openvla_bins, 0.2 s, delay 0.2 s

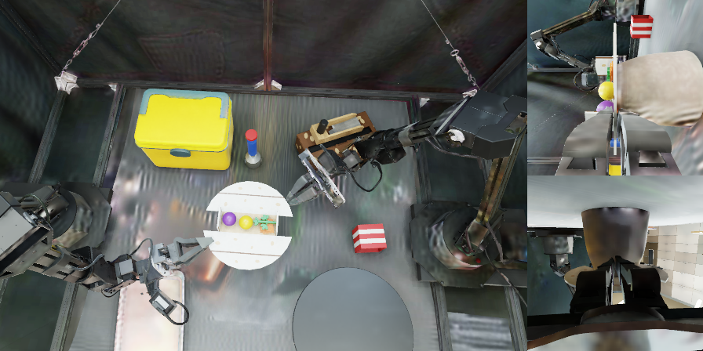R 60 60 831, -81 58 -1, 55 77 -32, 0. L -118 140 761, 94 -31 12, 0 37 93, 3. Camera 871, 0 -37 -93

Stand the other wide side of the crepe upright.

124 127 128 128 128 128 0 128 128 128 128 128 128 0
